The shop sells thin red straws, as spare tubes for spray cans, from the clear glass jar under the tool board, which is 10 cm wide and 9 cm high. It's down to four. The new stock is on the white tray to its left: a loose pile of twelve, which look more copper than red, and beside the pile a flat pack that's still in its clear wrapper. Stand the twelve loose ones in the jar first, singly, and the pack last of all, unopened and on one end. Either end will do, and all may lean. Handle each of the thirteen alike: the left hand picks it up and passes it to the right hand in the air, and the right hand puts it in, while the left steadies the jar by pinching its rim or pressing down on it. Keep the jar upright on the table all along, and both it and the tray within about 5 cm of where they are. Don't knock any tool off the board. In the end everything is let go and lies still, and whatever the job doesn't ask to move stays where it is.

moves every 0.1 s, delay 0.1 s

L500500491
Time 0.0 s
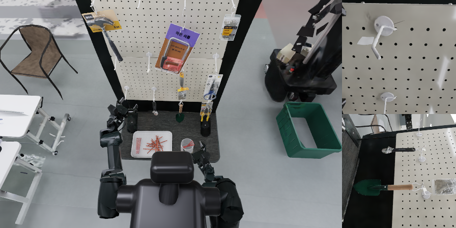C556 R524786387455500589589504545107e556772254 L432758453552488585585502448106e423768322

R500500500500499500500 L499500483
R501500502500496500460e529501508 L498502465500500500460
R502501503500493499460e541501513 L497502452500500500460e478513448
R501502505500488497460 L499504442499500500460e473510437
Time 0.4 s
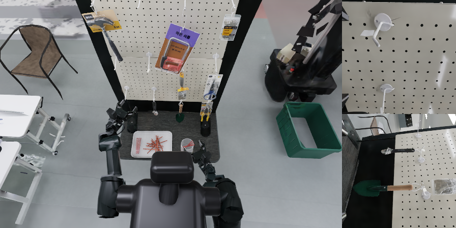C556 R524786388452500587587505548089e562772256 L432757444551486585586501448088e421771313

R500501506500485498460 L505508437497501503460
R505501509500484498460e538499529 L509508444493504505460
R507502510500483498470e538497533 L508505453489507507461
R505502509501481497486 L509501465484511513477e456481481
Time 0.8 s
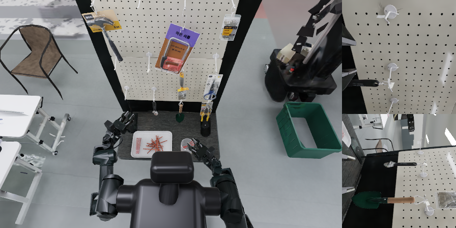C556 R525787390433502574574503567034e576772265 L434759422555495583584501445031e411773292

R504502509500482498500 L511501474480514517490e446472502
R505502510500482498500 L510506479479516521500
R505502510500482497500 L510512480480517522500
R505501511500483497500 L510534481481517524500
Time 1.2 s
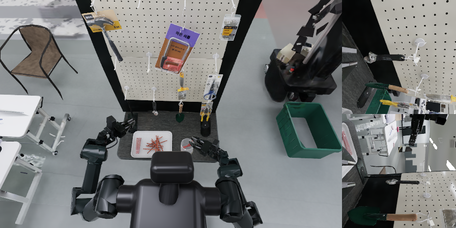C556 R526787392417503556556502583025e584771278 L438762411566528570573500431015e395764291

R505501510500483498500 L510555482482517525500
R505502510500482498500 L507570486482516526500
R505502511500482498500 L503574491483516527500
R505501511500484498500 L501573496484517527500
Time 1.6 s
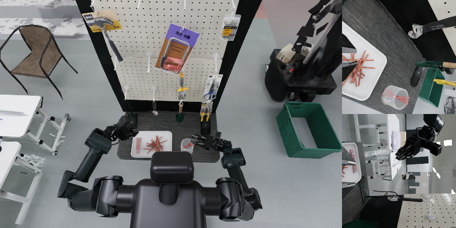C556 R528788395405506531531501595025e588769294 L441782404562567541554501416014e382750303

R505501510500485498500 L501572498486517527500
R503500508500488499500 L502568500490514524500
R502500507500491499500 L504565500492512520500
R501501504500495500500 L503545500495508512500
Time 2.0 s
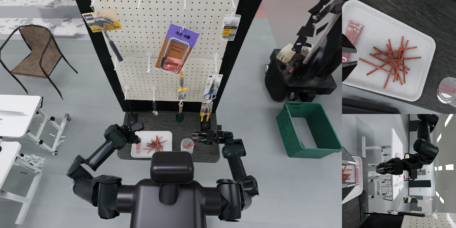C556 R530788398401509508508500600025e586766310 L440816403534593512532501405014e388747321

R500500503500498500500 L503525499498504506500
L500509501
L502503500
hold
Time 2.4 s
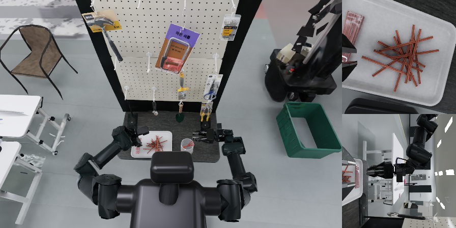C556 R530788399401509505505500600025e585765313 L440826402526596507527500404014e393749325

hold
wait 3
L509500500
L517500499
L535500498499504501500
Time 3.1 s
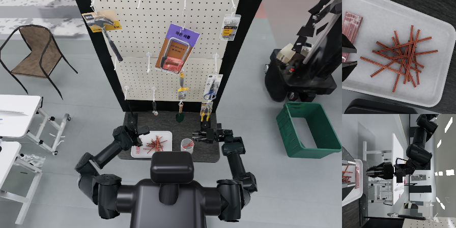C556 R530788399400509505505500600025e585765313 L441826403526596508527501404014e393750326

L546500498499508503500
L553499497499520508500
L551499497498529513500
L537498504501536516500
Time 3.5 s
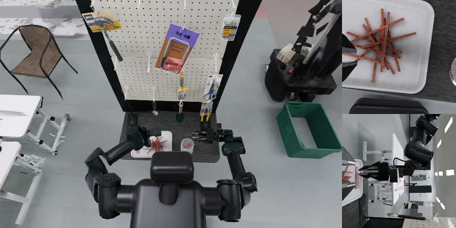C556 R530788399400509505505500600025e585765313 L460826401518598501507500400014e404750335

L523498511504540518500
L506499523506541519500
L502499532508541518500
L496498539512540517500
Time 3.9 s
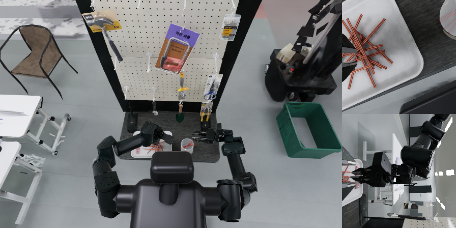C556 R530788399400509505505500600025e585765313 L469826407494600504449501414014e415743347

L499499539514541515500
L498502538516540512500
L499504537517540510500
L498506535515535507500
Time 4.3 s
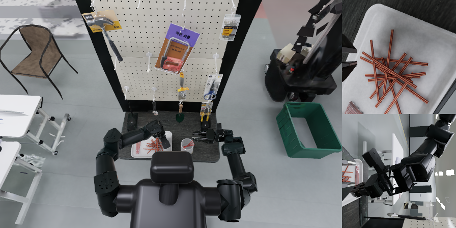C556 R530788399400509505505500600025e585765313 L470827423487593534409502459014e421736353

L499506533513530505500
L497505524509519503500
L498505514505511501500
L499503507502505500500
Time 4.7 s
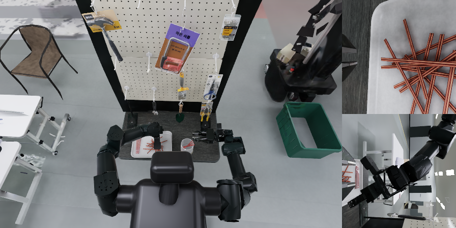C556 R530788399400509505505500600025e585765313 L470829435499585552400501496014e423733355

L498501502
hold
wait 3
L501503495
L501506490
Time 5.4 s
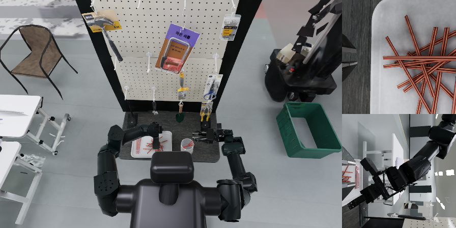C556 R530788399400509505505500600025e585765313 L470829436500585553400500499014e423734355

L499513484
L498519480
L498521483
L498521488
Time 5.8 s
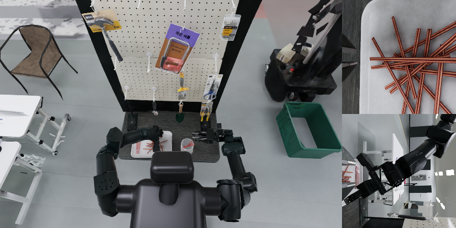C556 R530788399400509505505500600025e585765313 L470834431500585553400501499014e421736353

L499516494
L500512496
L500507498500499500485
L499504499500499501485
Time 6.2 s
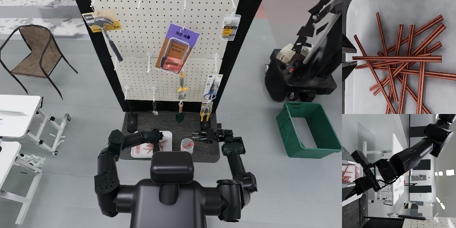C556 R530788399400509505505500600025e585765313 L470839429500585553400501499010e423739352

L499502499500500501494
L500502499
L499502499
L499501498
L500501498
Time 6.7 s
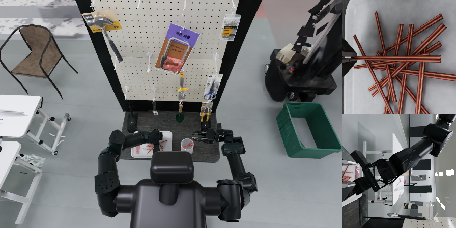C556 R530788399400509505505500600025e585765313 L470839429499585553400500499003e423739352

hold
hold
L500494500
L500488500
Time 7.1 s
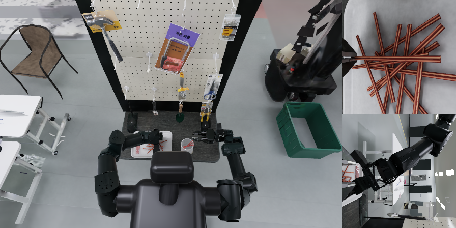C556 R530788399400509505505500600025e585765313 L470839428499585553400500499003e423739352

L505474501
L510464501
L526454494499498498497
L538450486498496498497
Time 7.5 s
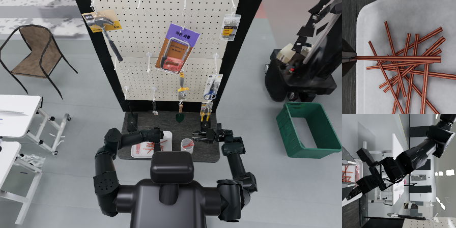C556 R530788399400509505505500600025e585765313 L471832427498585552400499498003e419736353

L545454478491489497497
L542460475485481496497
L528474476480473493497
L513489475476467490497
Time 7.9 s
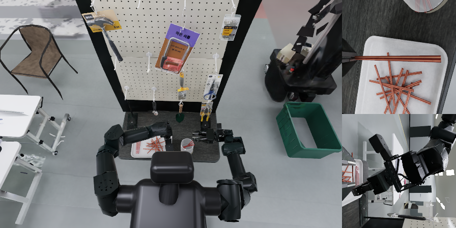C556 R530788399400509505505500600025e585765313 L485815418491592539402499480003e422732355

L502499474475465486497
L502500473476465483497
R489495501500500492500e513493498 L500500479479464481497
R478490502499500484500e520489498 L501500483481464478497
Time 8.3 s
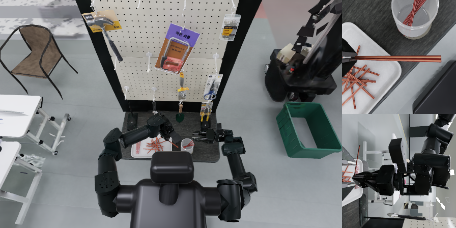C556 R529789399401511505505501600025e586764313 L488812405503600497428500431003e422738352

R467481500500498477500 L502500491484465475497
R460477501500498474500 L501500497487465474497
R457473501501498473500 L500500499491468476497
R457474501501498473500 L499500499494472478497
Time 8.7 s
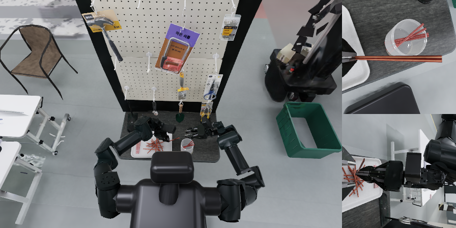C556 R516783401410544505506502600025e592759317 L489812403543589488472501404003e414748343

R466478501501498479500 L499500498497481485497
R472481501502498485500 L498501498499489492497
R487492501501499492500 L500499499500496496497
R494495500
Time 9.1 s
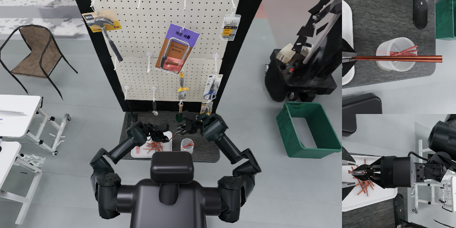C556 R505777401425567504506501600025e589752330 L489812402560580497495500400003e408754334

hold
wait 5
R499505500
R497509500
R493516499
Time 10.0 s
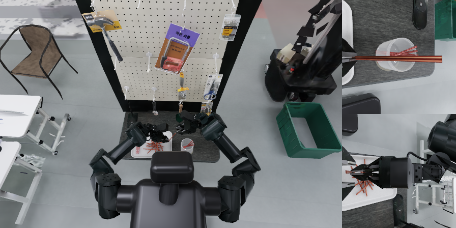C556 R504777402427568504505500600025e588751331 L489812402561579498496500400003e408754334

R491519499
R492518498
R494513499
R496507499500500500475
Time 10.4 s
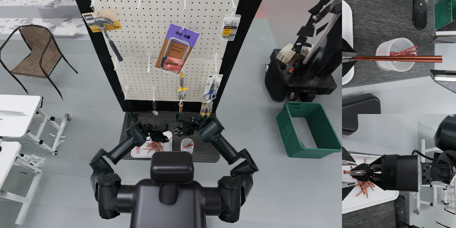C556 R501782402427568504505500600025e586753330 L489812402561579498496500400003e408754334

R498503500500500500475
R498501500500500500486
hold
L501500500500500500521
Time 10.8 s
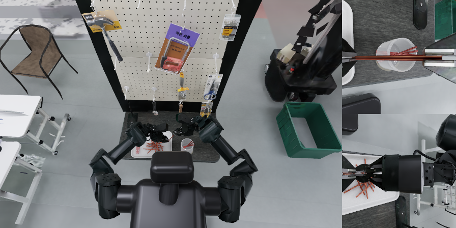C556 R500784401427568504505500600004e586754330 L489812402561579498496500400003e408754334

L501500500500500500521
L500498500500500500516
L498496500
R511503500500499501498 L498495500
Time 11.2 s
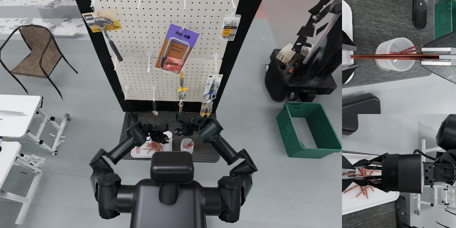C556 R500784401427568504505500600004e586754329 L489811402561579497495500400022e408754334

R522506501500499502498 L499495500500500499500
R541512503500501504498 L518500494500500497500
R549513503500500505498 L535507489500499496500
R555516503499501505498 L549511482499500496500
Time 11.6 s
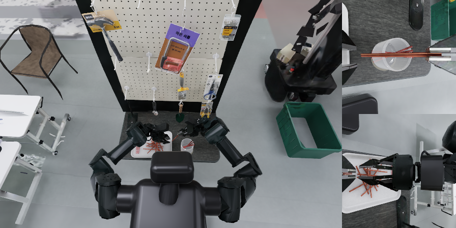C556 R508786402424565503503499600004e590754326 L491810402563578498496501400023e408755333

R553514503499500506498 L551513481499501496500
R548514502499500505498 L552513482499501495500
R543512503500501504498 L550514482499500495500
R525506502 L536510487499500497500
